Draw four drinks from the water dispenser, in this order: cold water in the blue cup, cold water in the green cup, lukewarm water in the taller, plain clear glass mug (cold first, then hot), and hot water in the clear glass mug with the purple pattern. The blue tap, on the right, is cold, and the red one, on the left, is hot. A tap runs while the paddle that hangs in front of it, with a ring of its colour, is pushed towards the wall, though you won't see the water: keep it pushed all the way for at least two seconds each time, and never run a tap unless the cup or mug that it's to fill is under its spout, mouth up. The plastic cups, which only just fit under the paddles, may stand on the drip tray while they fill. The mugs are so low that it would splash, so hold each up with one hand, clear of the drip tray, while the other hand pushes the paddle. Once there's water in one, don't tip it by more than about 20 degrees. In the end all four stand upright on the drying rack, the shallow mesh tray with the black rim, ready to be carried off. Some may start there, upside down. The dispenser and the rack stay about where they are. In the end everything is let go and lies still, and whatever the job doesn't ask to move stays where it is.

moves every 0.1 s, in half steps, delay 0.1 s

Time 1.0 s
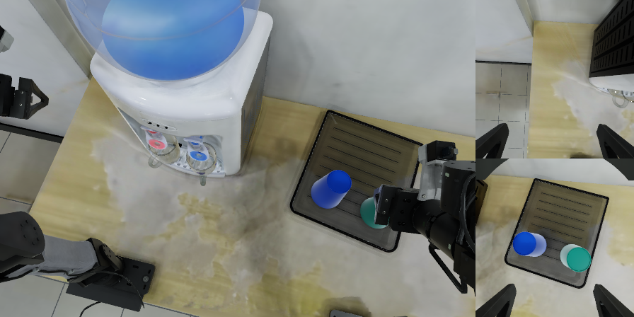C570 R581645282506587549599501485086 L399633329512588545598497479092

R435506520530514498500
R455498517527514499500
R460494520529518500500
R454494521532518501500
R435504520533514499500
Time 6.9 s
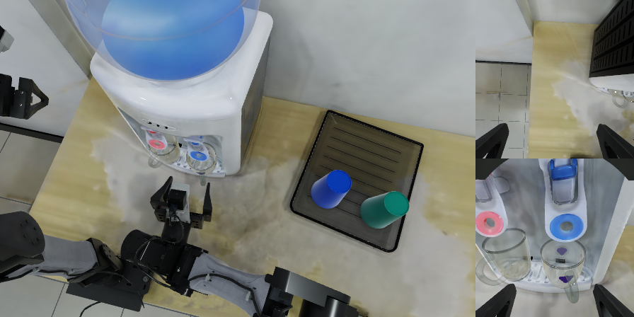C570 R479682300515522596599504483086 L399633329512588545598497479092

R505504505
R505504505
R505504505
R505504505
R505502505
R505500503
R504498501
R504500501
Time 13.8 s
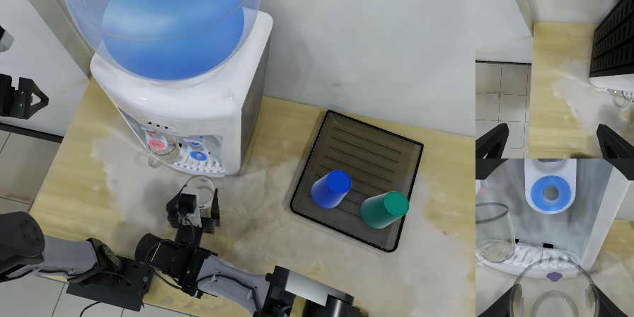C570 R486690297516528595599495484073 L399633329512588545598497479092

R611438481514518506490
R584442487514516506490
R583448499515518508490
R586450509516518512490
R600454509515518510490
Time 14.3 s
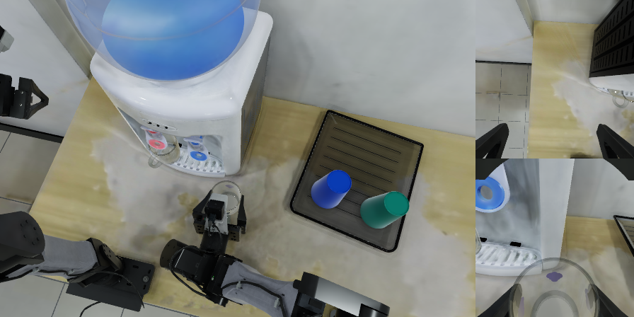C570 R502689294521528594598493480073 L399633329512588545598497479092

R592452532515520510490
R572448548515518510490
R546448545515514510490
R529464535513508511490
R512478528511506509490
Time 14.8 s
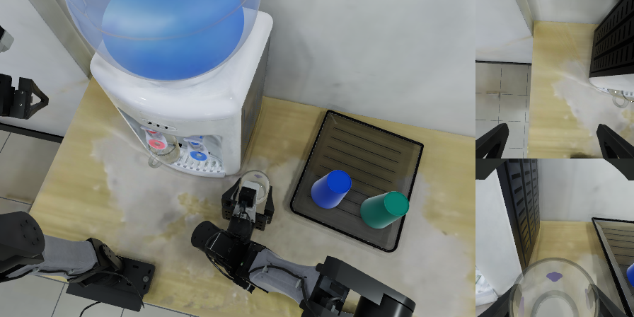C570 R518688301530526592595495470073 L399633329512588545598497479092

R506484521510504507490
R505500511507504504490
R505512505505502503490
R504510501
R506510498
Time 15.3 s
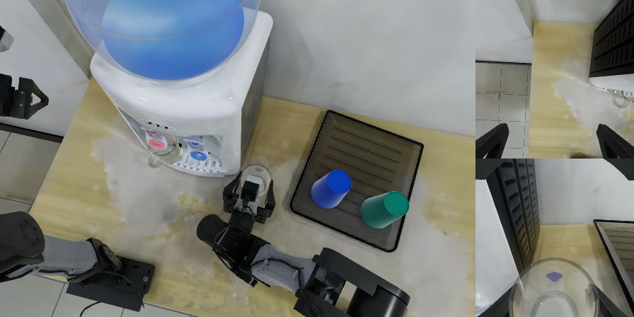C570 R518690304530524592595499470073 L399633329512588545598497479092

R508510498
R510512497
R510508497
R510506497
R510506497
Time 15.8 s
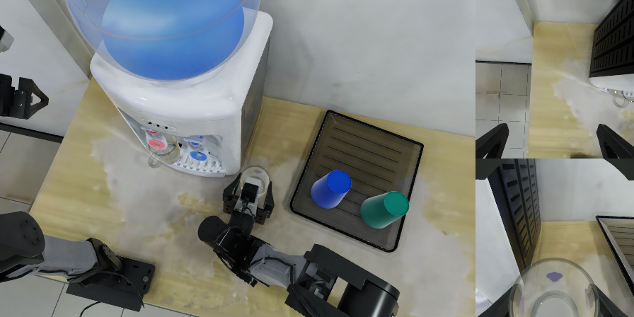C570 R517692304529524593595499470073 L399633329512588545598497479092

R510508497
R510506497
R512502497
R511502495
R511502495
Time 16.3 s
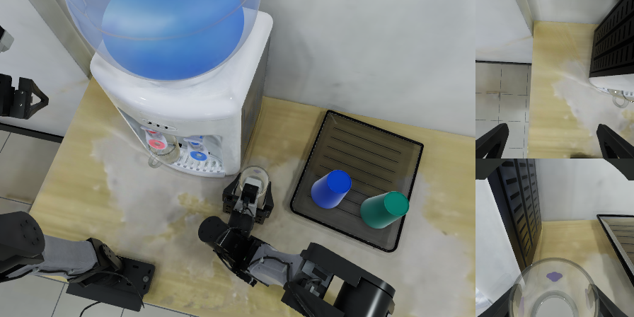C570 R517693305529524593595501470073 L399633329512588545598497479092

R511502495
R511502495
R511502495
R511502495
R511502495
R509502495
R508502498
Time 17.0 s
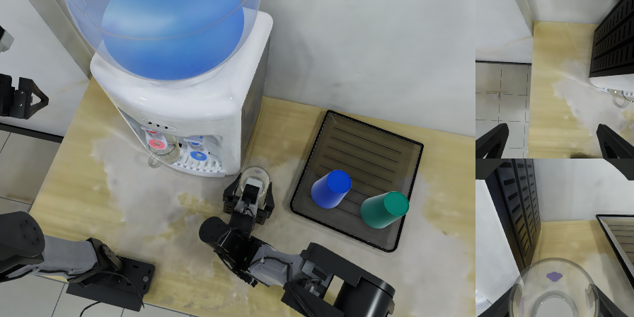C570 R518693304529523593595502469073 L399633329512588545598497479092

R506502498
R506502498
R506502498
R506502498
R506502498
R506502498
R506502498
R504502499
hold
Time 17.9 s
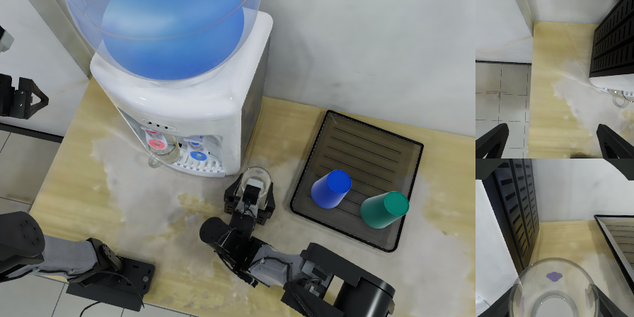C570 R518693304530523593595501469073 L399633329512588545598497479092

hold
hold
R502502499499500498520
R502502499499500498520
R502502499499500498516
hold
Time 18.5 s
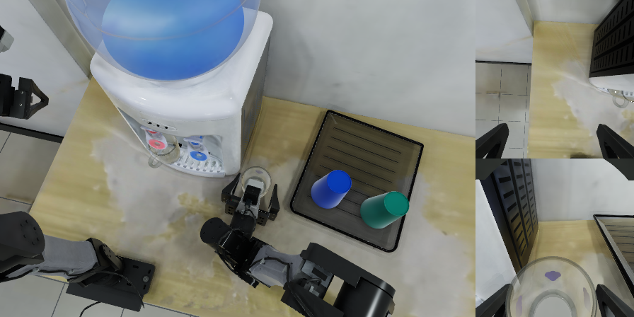C570 R519694304530523593595500469091 L399633329512588545598497479092

hold
hold
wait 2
R492494486
R487490468
R481484447
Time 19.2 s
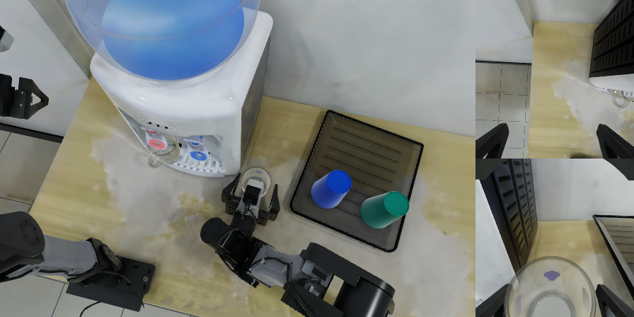C570 R519694303532523592595499468091 L399633329512588545598497479092

R473476433
R467458422498498501500
R472442416496498501500
R490446436
R514450454488494487500
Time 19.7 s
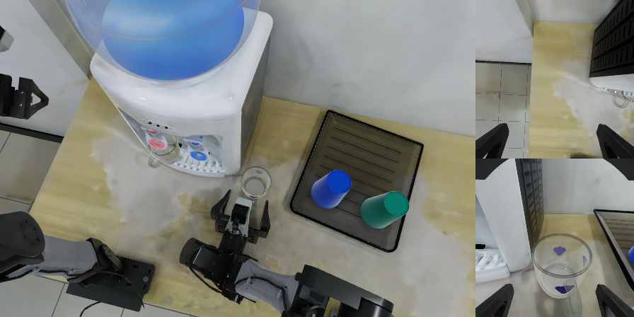C570 R511692291528526592596498471091 L399633329512588545598497479092

R531454468480488474500
R529448477473480470500
R520452482466474468500
R513460486463472465500
R508468485461470463500
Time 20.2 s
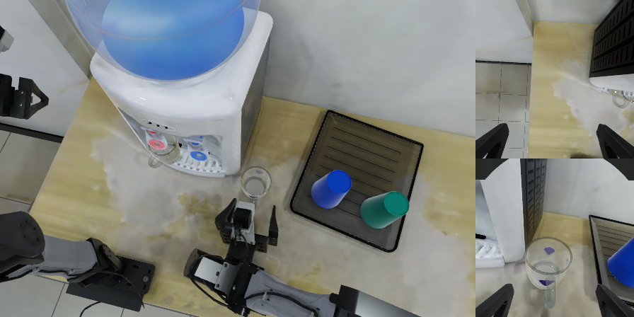C570 R517685287526532591596482479091 L399633329512588545598497479092

R513472486458470462500
R521474486457470458500
R525476485457468458500
R527476484457468458500
R527478484455468459500
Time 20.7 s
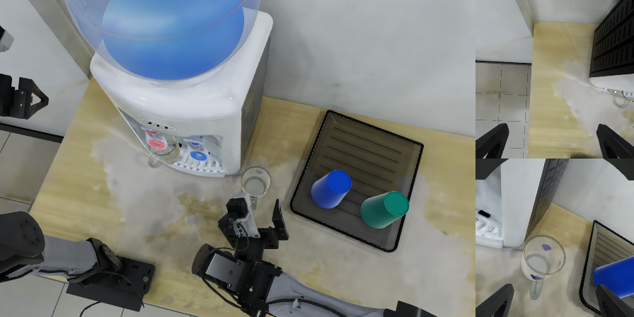C570 R520677287520547586590457503091 L399633329512588545598497479092

R527478486456468461500
R524474489456468463500
R522468490459468466500
R522464490459468466500
R526466489459468466500
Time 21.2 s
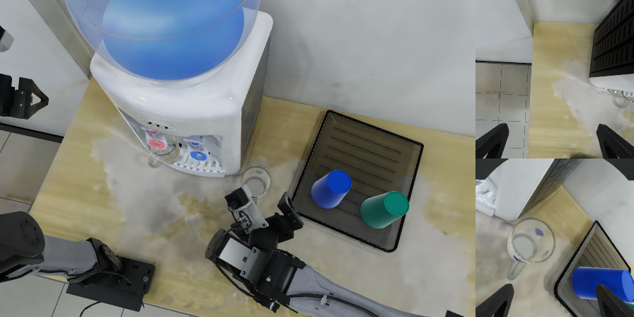C570 R526674288521561577576441526091 L399633329512588545598497479092

R528466490459468466500
R532468489459470466500
R533468491460470468500
R535468490458468468500
R537470490458468468500
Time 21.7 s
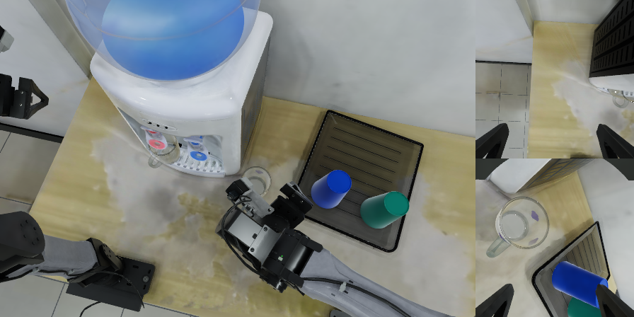C570 R532669291526572564554434552091 L399633329512588545598497479092

R538472489457468466500
R538474487457468466500
R538478489457468464500
R540484489454468463500
R542490488454470463500
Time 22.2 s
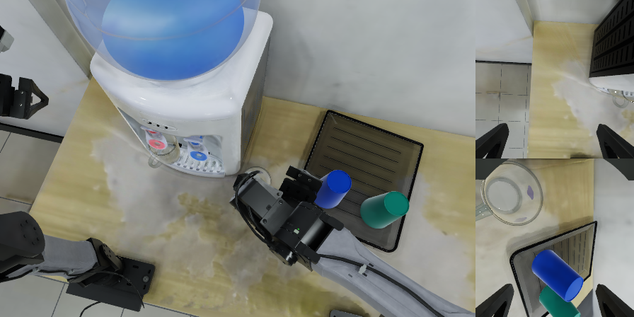C570 R538664295532577555533437570091 L399633329512588545598497479092

R544488487454470463500
R544486487454470463500
R546484487454470463500
R548486486452470464500
R550486486452470464500
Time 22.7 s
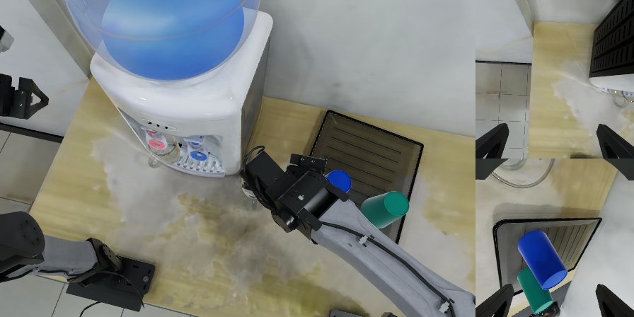C570 R545662299544579543508449586091 L399633329512588545598497479092

R550484486452470464500
R550482486452470464500
R552480485454472461500
R552478487456472461500
R554476487457474460500
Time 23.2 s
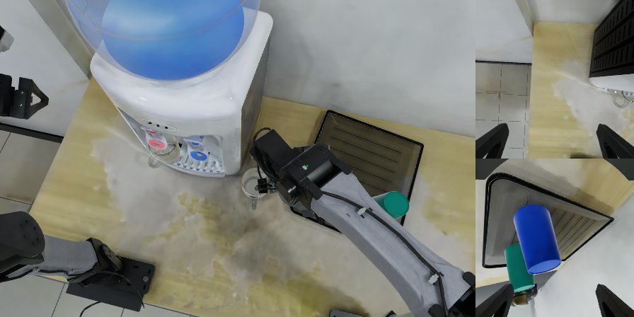C570 R552661303554577533485470594091 L399633329512588545598497479092

R552474487461476463500
R549474488464478467500
R540484487471482473500
R531494485478488479500
R523498485481492485500
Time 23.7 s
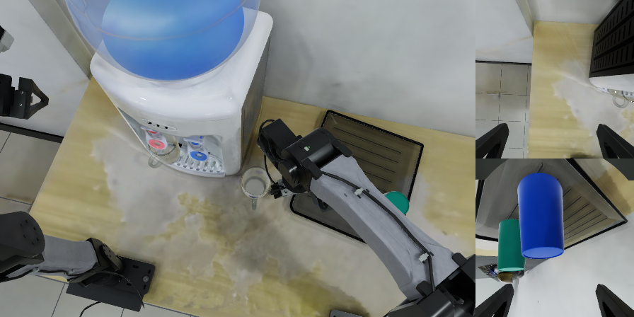C570 R558660306563572528469490595091 L399633329512588545598497479092

R520504484484494486500
R518510484484496488500
R518512482487496489500
R515512485489498491500
R511506487492500494500
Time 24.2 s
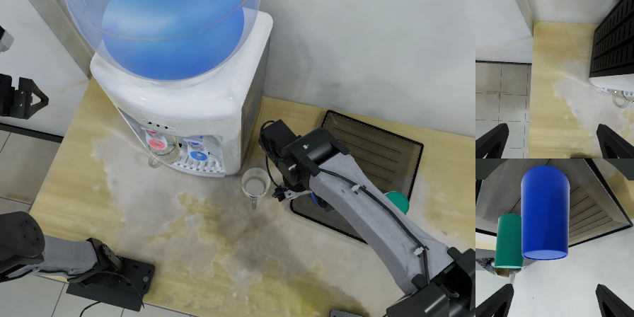C570 R560663306566570526466496594091 L399633329512588545598497479092

R509500489495500495500
R509498487495500495500
R509498487493500496500
R509498487493500496500
R509498487493500496500
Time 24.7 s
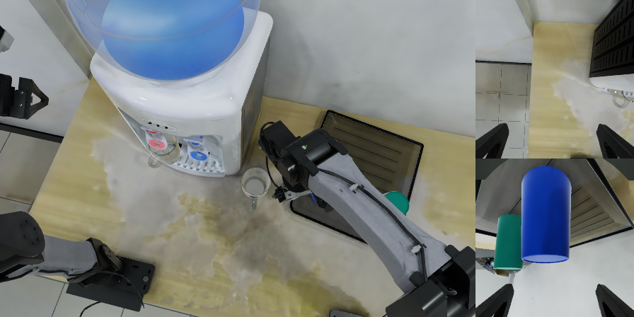C570 R560663307566570527466497594091 L399633329512588545598497479092

R508498485493500496500
R508498485493500496500
R508496485495500495500
R508496485495500495500
R508498485495500495500
R508496485493500496500
R506496486493500496500
R506496486493500496500
R506496486495500495500
R506496486495500495500
R508496485493500496500
R506496486493500496500
R506496486493500498500
R506496486493500496500
R506496486493500496500
R506496486495500497500
R506494486495500497500
R506496486493500496500
R508494485493500496500
R508494485493500496500
R508494485493500496500
R508494485493500496500
R508494485493500496500
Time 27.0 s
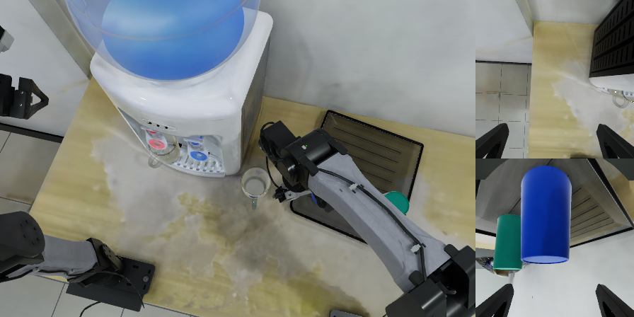C570 R560663307566570527466497594091 L399633329512588545598497479092

R508494485493500496500
R506494486495500497500
R507496488
R504496491
R504496493
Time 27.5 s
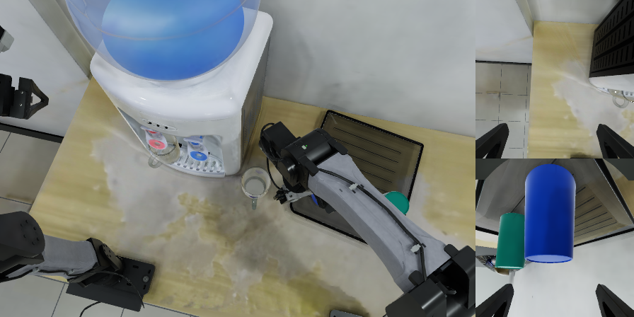C570 R560663306567570526466498594091 L399633329512588545598497479092

R504496493
R504496493
R504496493
R504496493
R502496493
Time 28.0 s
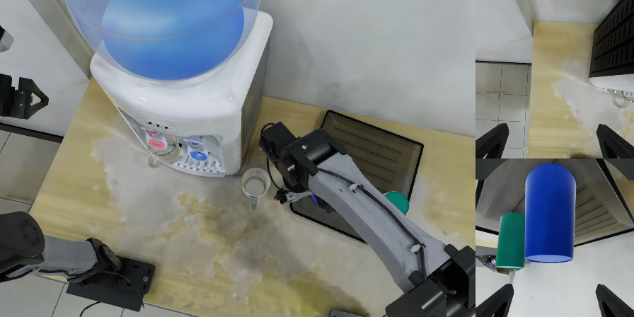C570 R560663306567570525466499594091 L399633329512588545598497479092

R502496493
R501496496
R501496496
R499496498
R499496498
R501512498
R505528496
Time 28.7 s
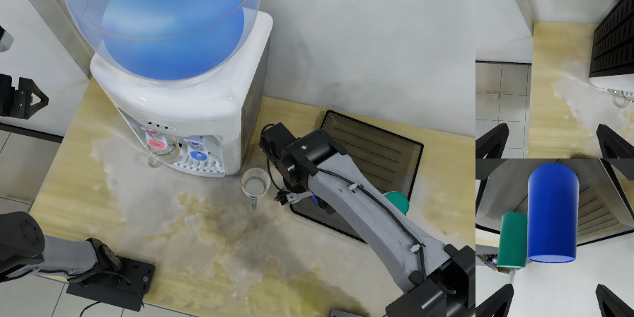C570 R561664305568569524466500594091 L399633329512588545598497479092

R504542499
R499546511507500504500
R495544518510500507500
R494542523512500507500
R492530523512500507500
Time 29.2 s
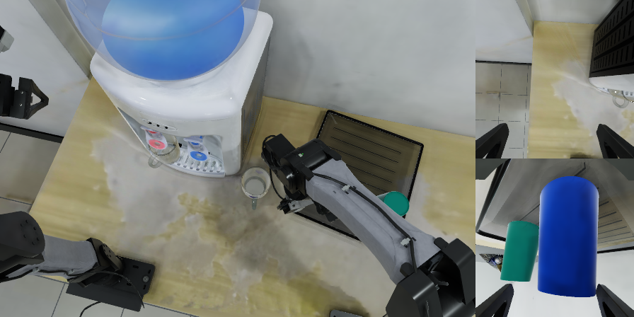C570 R563672302570569521466505594091 L399633329512588545598497479092

R492528523512500507500
R491526521510500506500
R493528519507500504500
R493526519507500504500
R492524517507500504500
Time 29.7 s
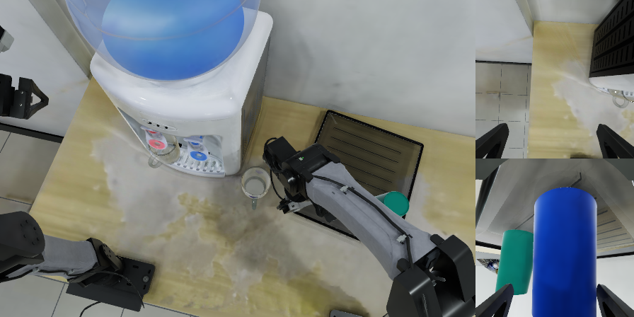C570 R563676303569569523466503594091 L399633329512588545598497479092

R494526516507500502500
R494528516507500502500
R494528516505500503500
R494522516505500503500
R492516517505500503500
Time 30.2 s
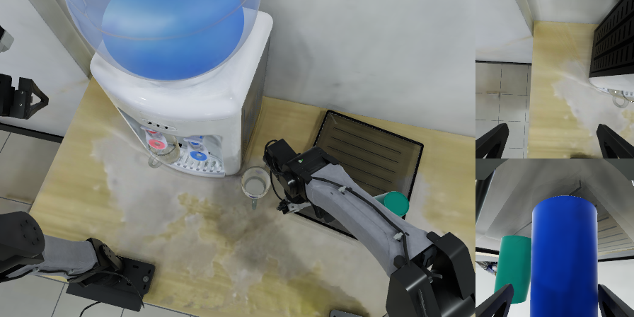C570 R564679303568569523466502594091 L399633329512588545598497479092

R492514515505500503500
R492514515
R492514515
R493512512
R493512512505500503500
R493512512505500503500
R493512512
R493512512
R493512512
R493510512
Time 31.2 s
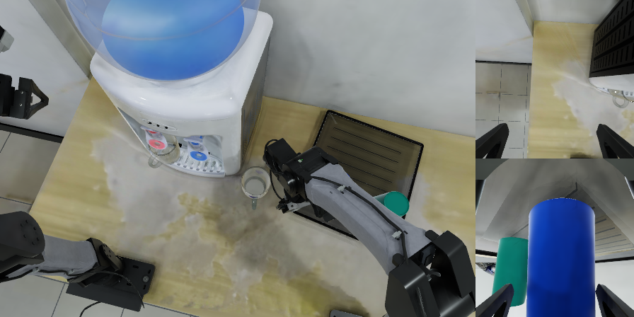C570 R563680304568570524466501594091 L399633329512588545598497479092

R496508507
R497504505
hold
hold
hold
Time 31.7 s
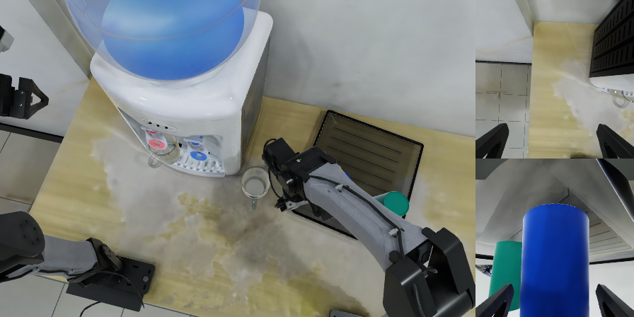C570 R563681305568570524466500594091 L399633329512588545598497479092

R501500502502500499460
R501500502502500499460
R500500500500500500470
R500500500500500500478
R500500500500500500478
